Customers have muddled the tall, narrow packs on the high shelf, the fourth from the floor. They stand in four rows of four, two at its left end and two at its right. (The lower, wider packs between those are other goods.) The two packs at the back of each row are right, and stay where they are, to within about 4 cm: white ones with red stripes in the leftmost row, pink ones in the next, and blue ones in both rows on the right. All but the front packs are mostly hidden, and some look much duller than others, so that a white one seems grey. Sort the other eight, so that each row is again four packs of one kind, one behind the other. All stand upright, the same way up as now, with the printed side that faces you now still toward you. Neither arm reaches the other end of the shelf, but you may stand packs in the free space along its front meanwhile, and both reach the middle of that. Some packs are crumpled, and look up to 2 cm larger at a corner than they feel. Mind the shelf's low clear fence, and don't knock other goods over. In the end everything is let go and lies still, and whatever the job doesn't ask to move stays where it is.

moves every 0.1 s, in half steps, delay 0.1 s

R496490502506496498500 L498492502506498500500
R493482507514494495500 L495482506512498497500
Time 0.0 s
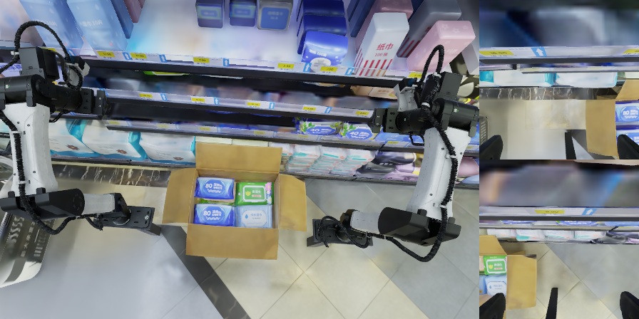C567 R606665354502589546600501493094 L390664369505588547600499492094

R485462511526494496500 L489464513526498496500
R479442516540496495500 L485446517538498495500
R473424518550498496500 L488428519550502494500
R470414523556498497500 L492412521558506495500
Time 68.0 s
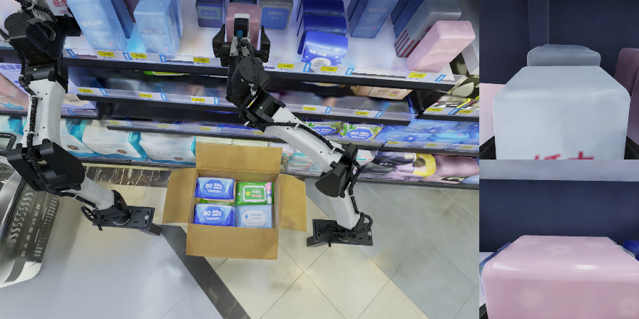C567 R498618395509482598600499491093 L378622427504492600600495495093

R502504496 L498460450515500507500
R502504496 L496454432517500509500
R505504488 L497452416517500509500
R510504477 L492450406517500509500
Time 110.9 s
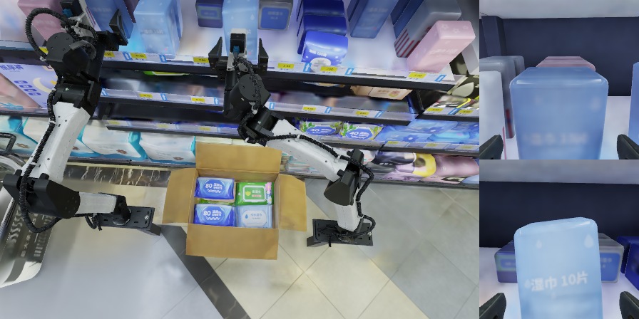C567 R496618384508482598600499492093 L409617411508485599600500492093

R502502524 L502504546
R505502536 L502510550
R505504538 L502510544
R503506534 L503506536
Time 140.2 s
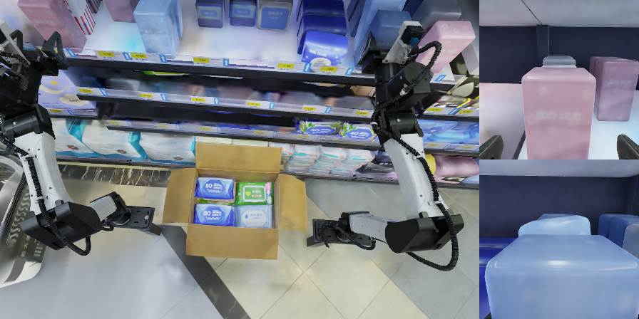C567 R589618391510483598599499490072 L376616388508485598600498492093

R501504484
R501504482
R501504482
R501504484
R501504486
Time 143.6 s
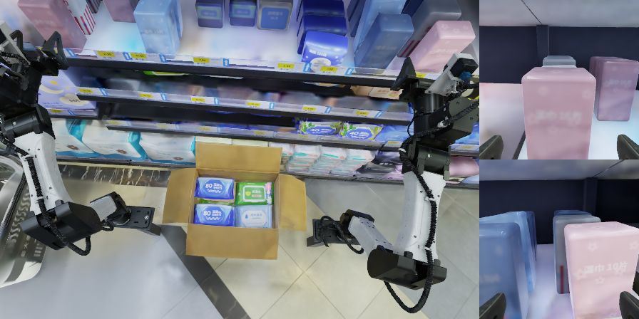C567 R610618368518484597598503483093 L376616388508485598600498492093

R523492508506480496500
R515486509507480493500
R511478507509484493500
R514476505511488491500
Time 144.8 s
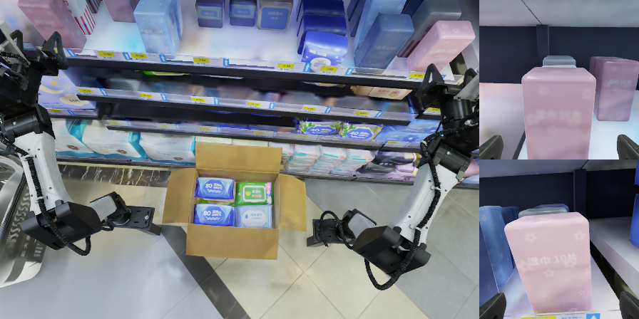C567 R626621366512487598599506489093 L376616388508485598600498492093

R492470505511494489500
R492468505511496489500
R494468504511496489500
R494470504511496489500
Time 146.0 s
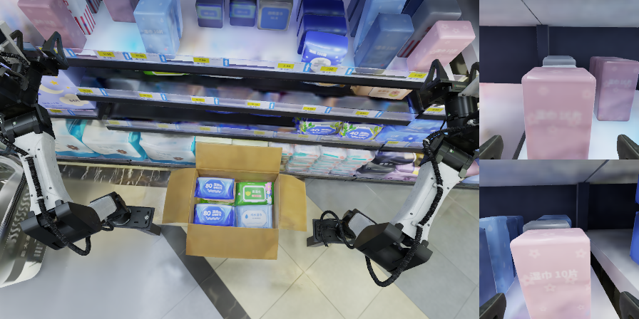C567 R626617367509481598600502491093 L376616388508485598600498492093

R502506500
R502506500
R500506502
R500506502
R500506502
R502504500
R502506500
R499508512 L497502514
R498510526 L496504528
R499510542 L498504544
R504504552 L500494552
R509492533504506498500 L503478534506498503500
R507480513508508495500 L503460510513496507500
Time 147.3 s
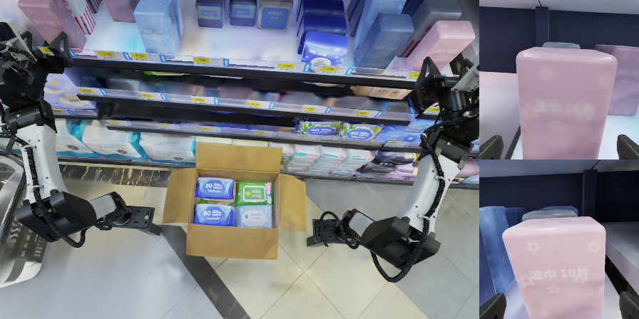C567 R625621374506486599600504495093 L375623396509491599599494490093

R506474498510508495500 L502450494515496509500
R502472496510506495500 L503452492515496509500
R502474496510504495500 L503452492515498509500
R500474496510504495500 L503456492515498509500
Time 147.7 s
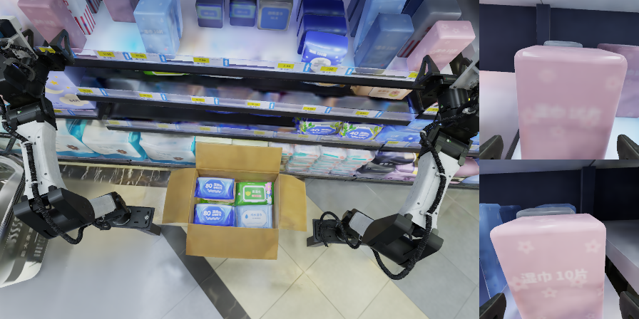C567 R626622375507486599600504493093 L375623397508491599599494491093

R500476506508504495500 L504462504513498507500
R501482518506502498500 L505476518508498505500
R505492532 L503492532
R507504538 L497504540
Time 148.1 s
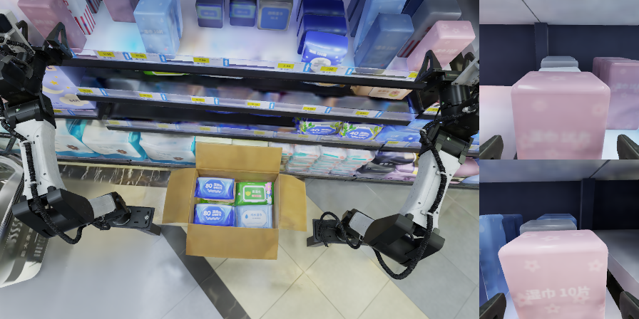C567 R625618375508482598600502492093 L376617397508485598600498491093

R509508535 L495508539
R506504522 L496506524
R505498516 L497500518
R503498516 L497498516
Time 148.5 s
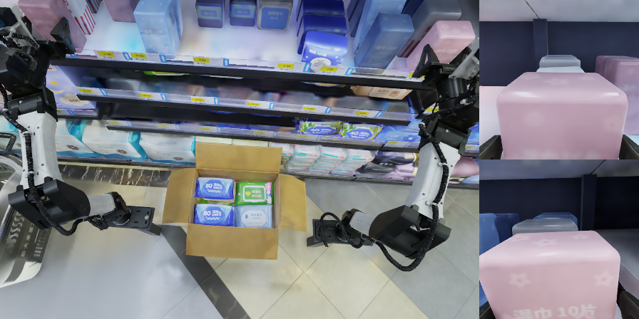C567 R626619381508483598600502492093 L376617402508485599600498491093

R504500520 L500500522
R504504522 L500504524
R504506522 L500506524
R503504518 L498506520
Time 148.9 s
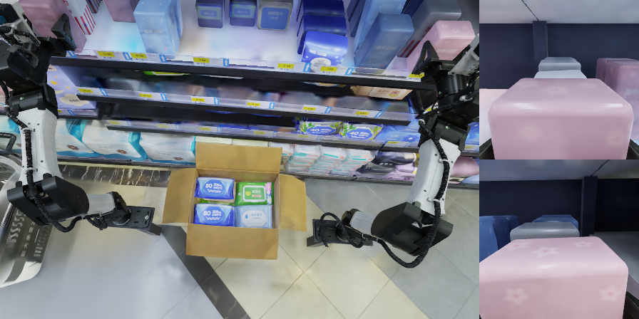C567 R626618383508482598600502492093 L376617405508485598600499492093

R503504512 L497504512
R502502506 L497504508
R502502504 L498504506
R502502504 L498504506
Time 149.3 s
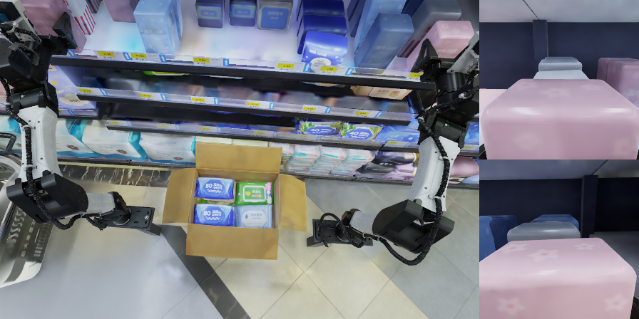C567 R626618385508482598600502492093 L376617406508485599600499492093

R502504504 L498504506
R502504504 L498504506
R502504502 L498504504
hold
hold
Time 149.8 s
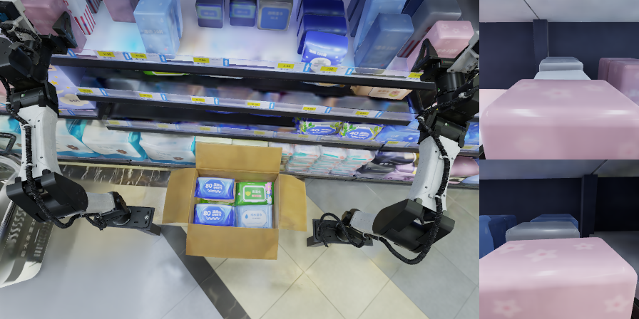C567 R626618385509482598600502492093 L376617407507485599600499492093

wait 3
R500500500500500500493 L500502500498500498493
R500500498500500500493 L500500500498500498493
R500498498500500500486 L500500498498500498486
R500498496500500500486 L500500496498500498486
R500478496502500500486 L500482496500500498486
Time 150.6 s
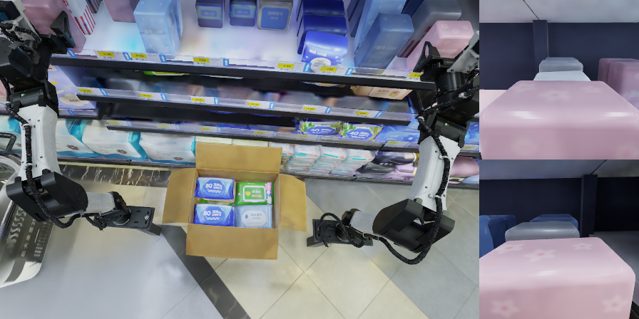C567 R627618385509482598600502492081 L376617407508484598600499492082

R500458496504500500486 L500462494504500498486
R497420488512500499486 L499424484510500497486
R494382476520500498486 L500386470520500498486
R491368465526500496486 L503364458526500500486
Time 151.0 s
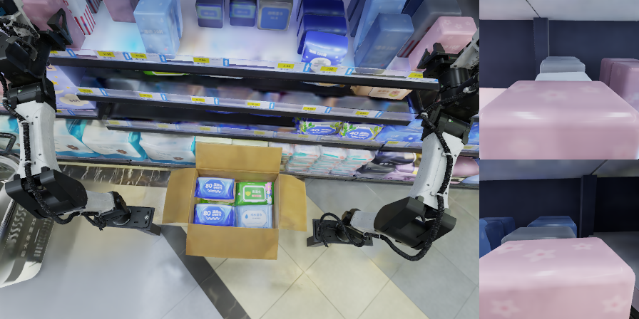C567 R627615386509483598600502492074 L376614408507486599600498492075

R493372458526500498493 L504364452528500500493
R485412443518500501493 L522402452522502498493
R479450434510498505493 L535440459514500497493
R465480421504500506490 L554472468506500496490
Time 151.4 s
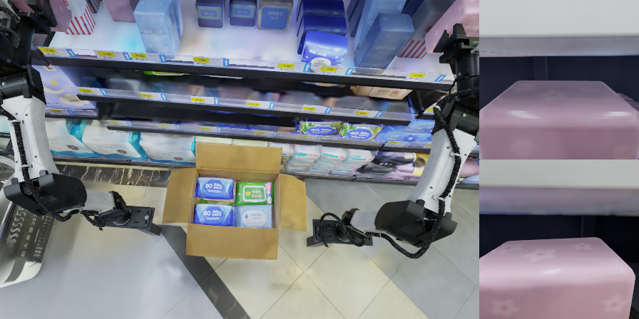C567 R625599382508472596600500492074 L377598404508476597600500492075

R446484404506498503490 L575474466506500498490
R431484397506498502490 L583466457510498499490
R449484422508498501490 L552460450514492501490
R447494438506500503490 L546468450514490503490
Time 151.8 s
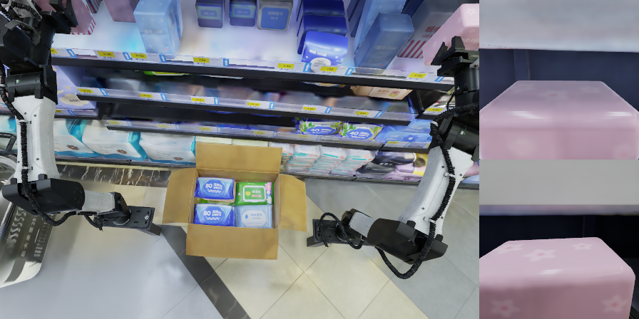C567 R620598372508472596600501492074 L389600406512479597599497487075

R446508452 L549478456514488503490
R449518460 L547484464512488501490
R441510467 L547494480512492501490
R434500473502508500490 L528498494516490501490
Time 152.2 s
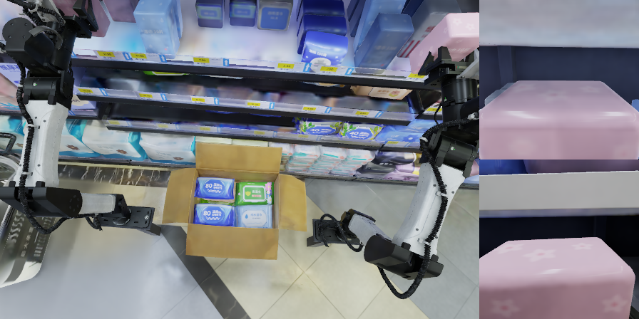C567 R609598365505471596600502495074 L402602405512481597599498487075

R424500482504508500490 L520502504518490501490
R429502488502512500490 L524500520514492501490
R437502489502516500490 L525496536512494501490
R441500489504518500490 L524498546508494499490
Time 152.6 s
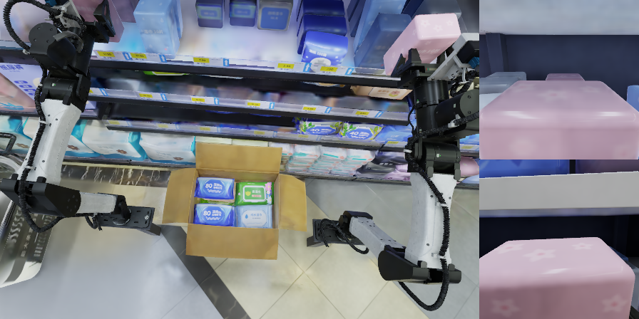C567 R594598364501471596600502500074 L407609409510483598599499489075

R471498486504518500490 L514484529510494499490
R473496490504520500490 L505466516514496499490
R463492493506518502490 L497464508514496499490
R439490495508514501490 L497478518510498499490
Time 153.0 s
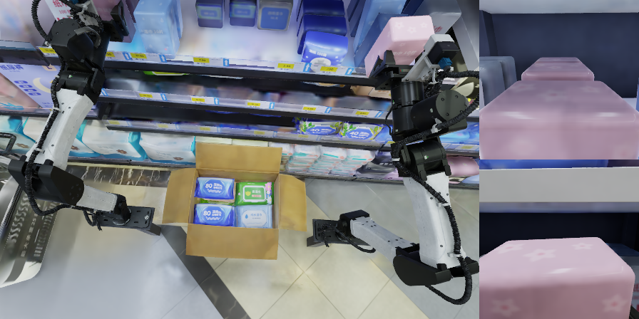C567 R583600364503473596600500497074 L412617418509489599600500491075

R455484494510510501490 L497478514510498499490
R465480493512514503490 L497488506508498499490
R461476491514514505490 L496496500506498500490
R441474491515510507490 L496504498
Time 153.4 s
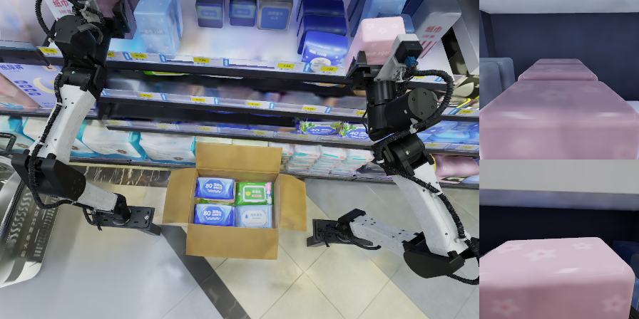C567 R569602366504475597600497495074 L412617421508488599600500491074

R453476490513506507490 L496506500
R459476491511508507490 L496506498
R459468487513508509490 L496504498
R443462487515506511490 L496504498
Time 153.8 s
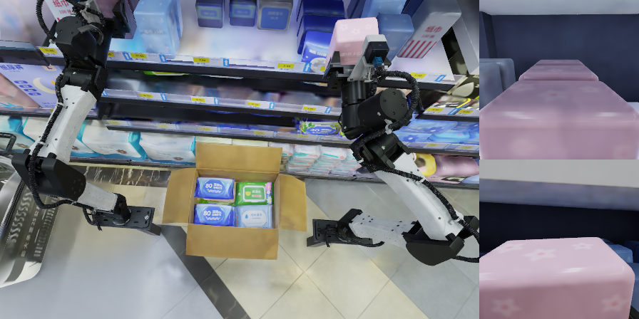C567 R557604367505475597600494493074 L412617421508487599600500492074

R457460485515504511490 L496504498
R461460487515504511490 L496504498
R459456487513506513490 L496504498
R443454487513502513490 L496504498
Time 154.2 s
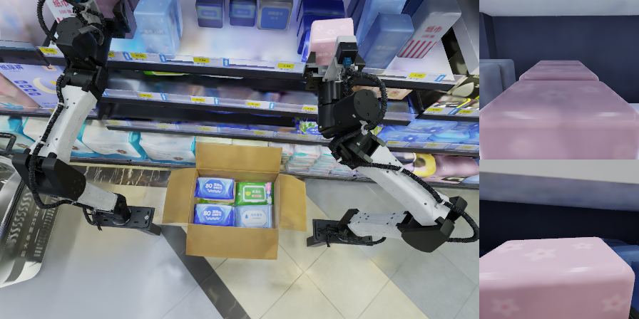C567 R546605368505475597599493493074 L412617422508486599600499492074

R455460488513500511490 L498504498
R453470492511500509490 L498504498
R452470496511502509490 L498504498
R437466495511500509490 L498504498
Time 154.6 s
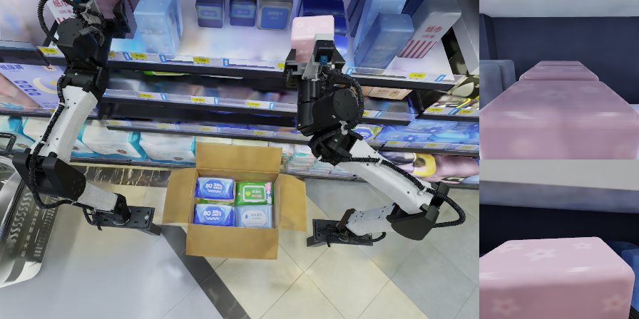C567 R535604369508473596599495491074 L412617422508484598600499492074

R435470513509498507490 L500504498
R438474529508498505490 L500504498
R449474538508498505490 L500504498
R451476544508496505490 L500504498
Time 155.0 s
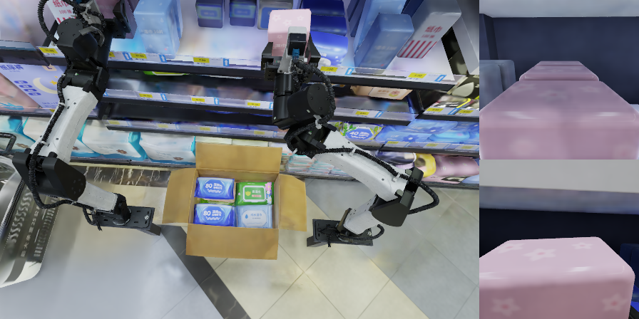C567 R522603372509472596599497490074 L412617422508484598600499492074

R450476552506496505490 L500504498
R447476559506494503490 L500504498
R462482547504494500490 L500504498
R458496552502494498490
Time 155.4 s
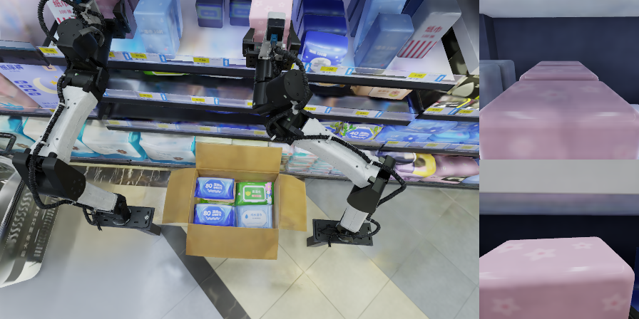C567 R513601380511470595599500489074 L412617421508484598600499492074

R448502556502492498490
R450500552502490498490
R450530548496490496490
R451548540490490495490
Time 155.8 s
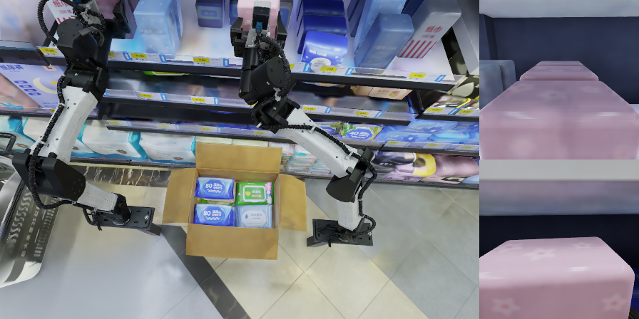C567 R507602388513471595599501487074 L412617421508484598600500492074

R460538529492488497490
R468540525492490499490
R475536518492492501490
R479532514492492503490
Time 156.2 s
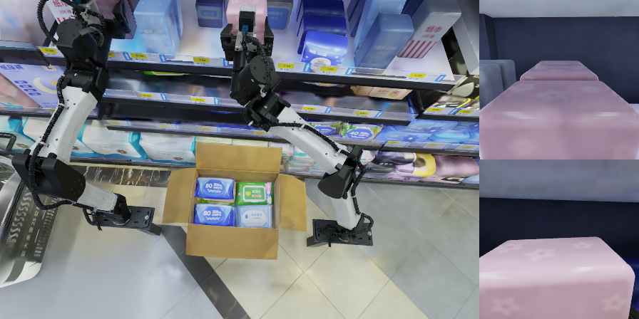C567 R501609392511475596599498488074 L412617421508485598600500492074

R479532514492492503490
R481532514492494503490
R485524511494494502490
R487520509496494502490
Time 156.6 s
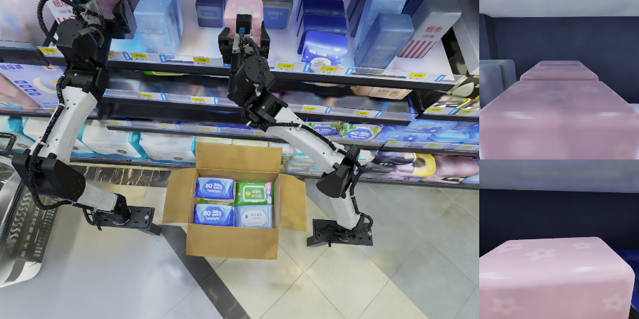C567 R500613393510479597599498489074 L412617421508485599600500492074

R489516507496494502490
R489518507496496502490
R487522507
R487524509
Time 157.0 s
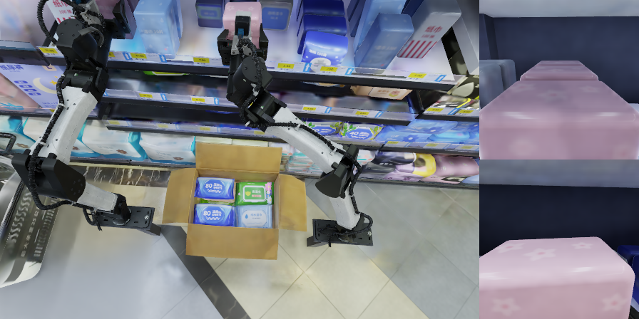C567 R499615394510480597599498489074 L412617421508485599600500492074

R487520509
R489514507
R490512505498494502490
R490510505498494502490
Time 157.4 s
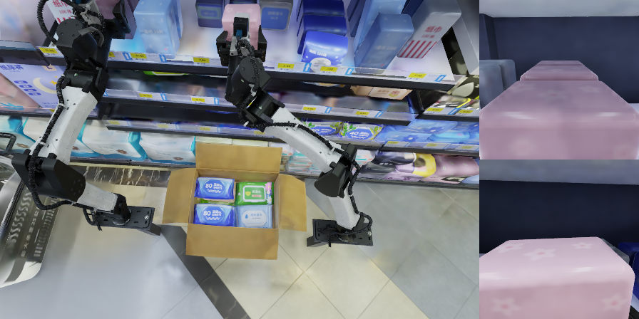C567 R499617394511481598599498489074 L412617421508485599600500492074

R490510505498494500490
R492510505
R492508505
R492506503
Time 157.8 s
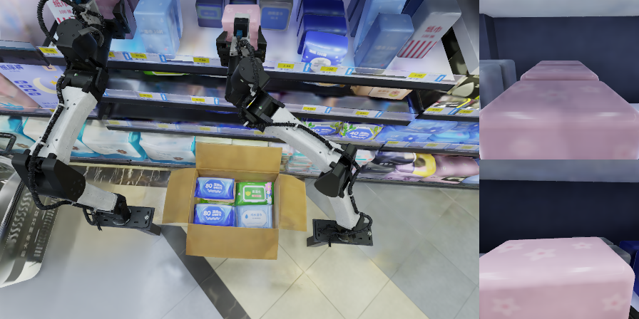C567 R499617395511482598599499489074 L412617421508485599600500492075

R492504503
R492502501
R494500500
hold
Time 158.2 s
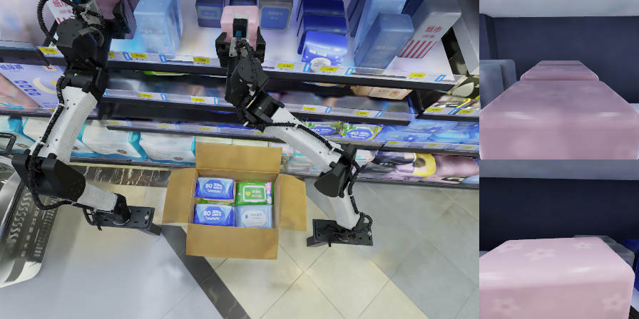C567 R498618395509482598600499491074 L412617421508485599600500492075

hold
hold
hold
hold
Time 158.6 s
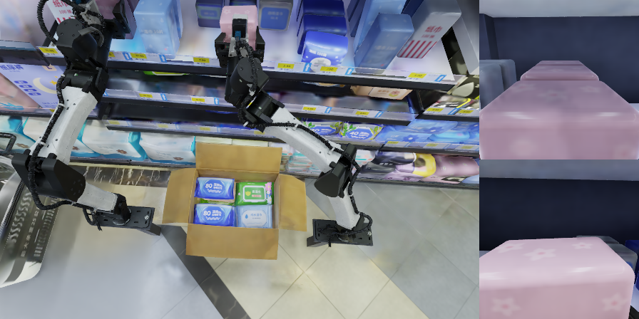C567 R497618395508482598600498492074 L412617421508485599600500492075

R504500498500502500520 L500502500498500500521
R506500496500500500520 L500502498498500500521
R506500496500500500515 L500498496500500498515
R508496495 L500478494510500497500
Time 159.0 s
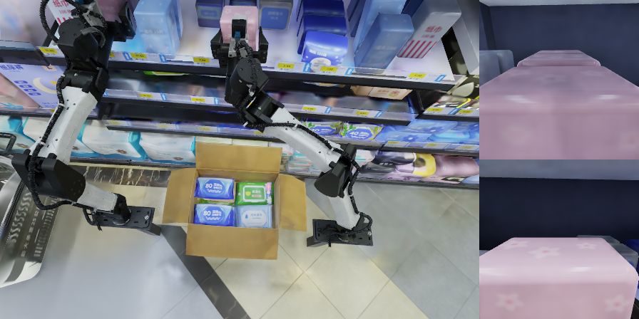C567 R497619395507482598600498492093 L412621422508491599600500492093

R513484493 L499466482514500497500
R515480493502502504500 L498462472516500497500
R515480493502504504500 L494458450516500497500
R515480491502502504500 L492446428520500496500
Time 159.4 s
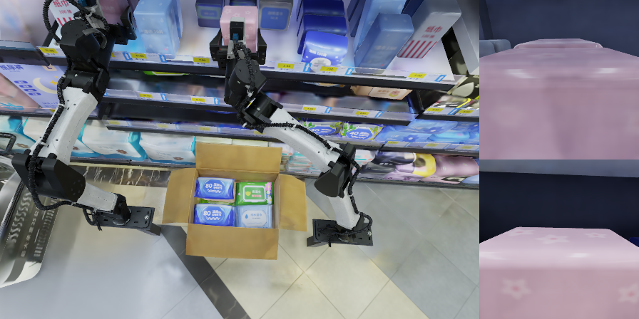C567 R496621395507483598600497492093 L412624421508494600600501492093

R518480480 L491440408520500494500
R522480472 L492434400522500494500
R519482462 L501438396522500494500
R511488457 L509446395520500494500
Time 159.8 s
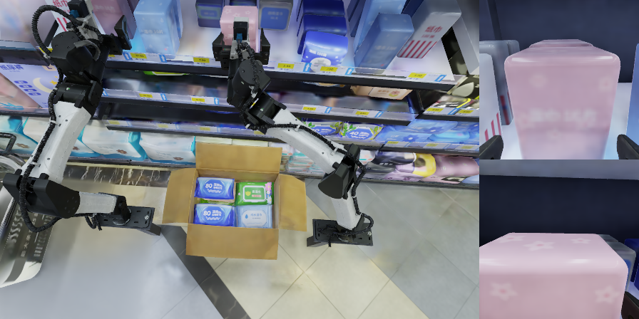C567 R498619393507482598600498493093 L410622409508494599600501492093

R503494464 L510458423518500495500
R501498464 L516462428516498497500
R505500461498508498500 L522466430514496497500
R505504463498508498500 L527470432514498497500
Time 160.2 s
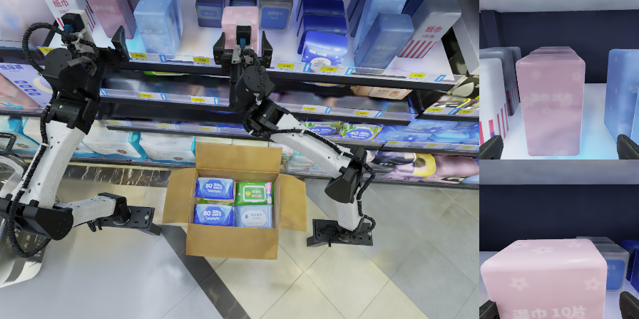C567 R498616388505481598600500495093 L412620398509491599600501491093

R506500455498508498500 L537464441516496495500
R508498451498508498500 L548460454517492493500
R511498457498508498500 L550464468515492493500
R533500465498508498500 L550466478515490493500
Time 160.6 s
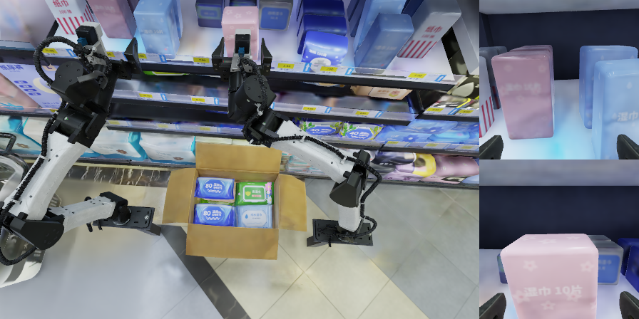C567 R498616382505481598600500495093 L424620388513492599599503487093

R556502475498508498500 L551466488515488491500
R573504480496510496500 L566464493515490489500
R585498485498508500500 L570458492517492487500
R592500491498508500500 L563444491521490482500
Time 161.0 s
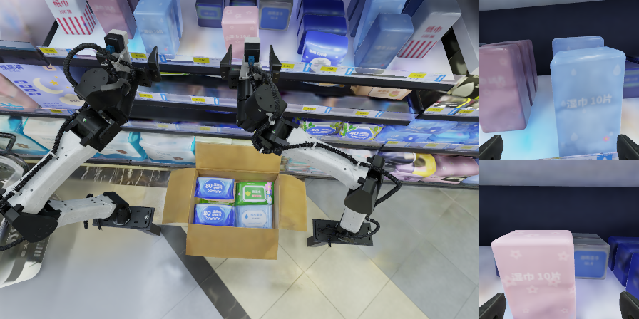C567 R504616376505481598600499495093 L437624386513496599599508487093

R598506500498508500500 L557428485524490478500
R571506506 L535422487524490476500
R563508505 L537426487524490476500
R560514503 L543432486522490476500
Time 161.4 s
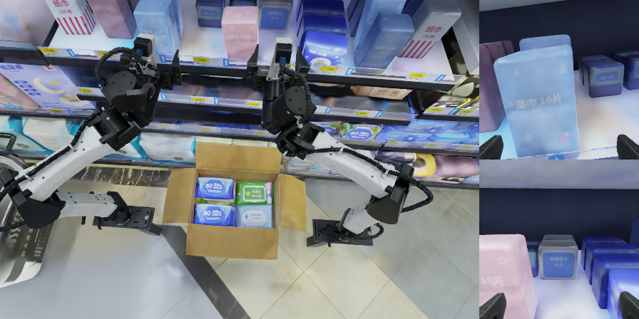C567 R519615375509481598600500491093 L448625385513495599599511487093

R573522504496498496500 L563436485520494476500
R557516505 L547442488518494476500
R556514503496498496500 L545444490516494477500
R557522505495496492500 L549442488516494475500
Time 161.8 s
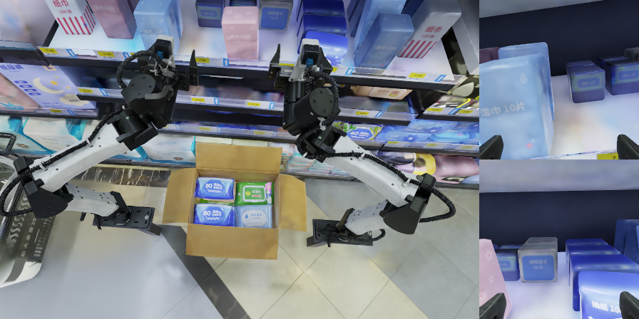C567 R531614374510480597599502490093 L459624384512493599599512489093

R567532509491496489500 L565442487516496475500
R551526508491498491500 L551450488516498475500
R549522506493496493500 L551456490514496477500
R551528506491496493500 L553454490514496475500
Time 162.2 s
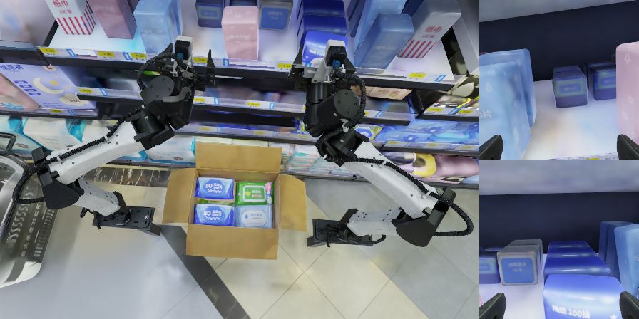C567 R545612372510478597599503490093 L470623383511491599599512490093

R567536511489498491500 L569448486514496475500
R549530510489498493500 L553456488512498477500
R549526508491496493500 L553462488510498477500
R551532510489494493500 L555464489510498477500
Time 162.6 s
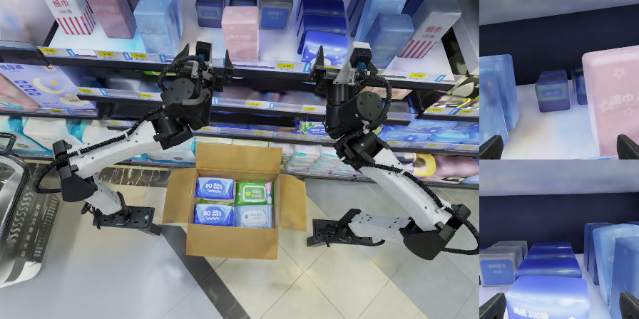C567 R556612371511477597599503489093 L481622381510490599599511491093

R567538511487496491500 L571460486510498475500
R549532510490496495500 L557468487508500479500
R545528508490492495500 L555474489508498481500
R549532512490492495500 L551472490508498479500
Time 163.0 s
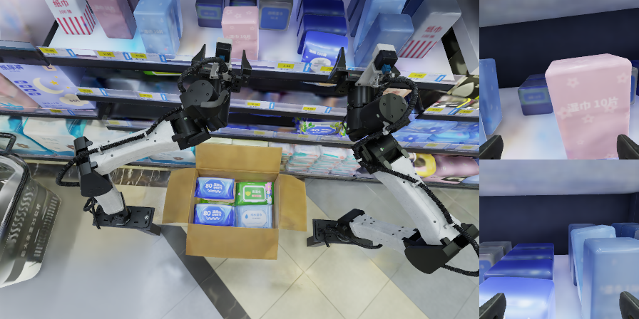C567 R569612370511477597599503489093 L492620380510489599599510491093

R567538515488494495500 L561470489508498477500
R545534512488494497500 L549476488506500479500
R543530511488492497500 L527482492507500481500
R549532512488490497500 L508482495507500483500
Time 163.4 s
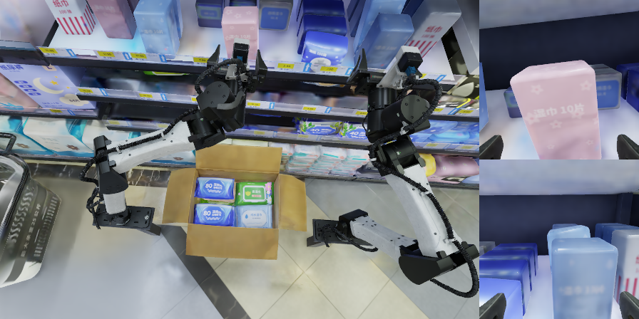C567 R580613370513477596599502487093 L500619379509488599599509492093

R569534512488494497500 L500478496507500481500
R549532510488494499500 L500476496507500481500
R543530511488490501500 L500476496506500479500
R551530512488488501500 L502476496506500479500
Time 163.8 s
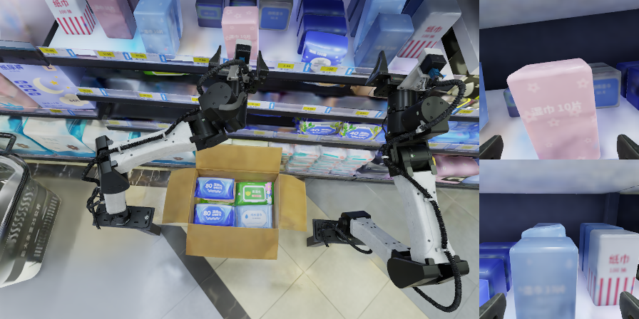C567 R592614369513477596599500486093 L501620379508488599599510493093

R573530512488492501500 L502480496507502481500
R551528512490492503500 L504488498505502486500
R543526515490488505500 L504494498503502490500
R553526516490488505500 L504496498502502494500
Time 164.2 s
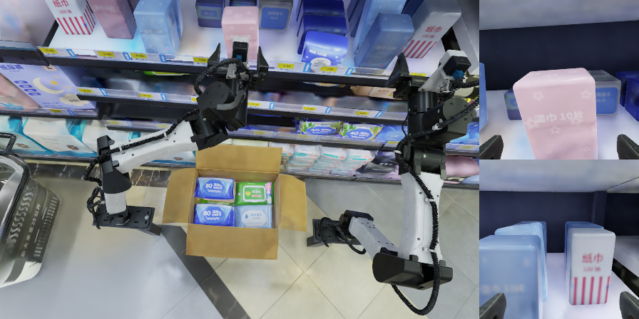C567 R604614368512478597599500487093 L500617379507485599600504493093

R578526518492492505500 L502498498
R576524540492492505500
R555516558496490504500
R537504557498490502500
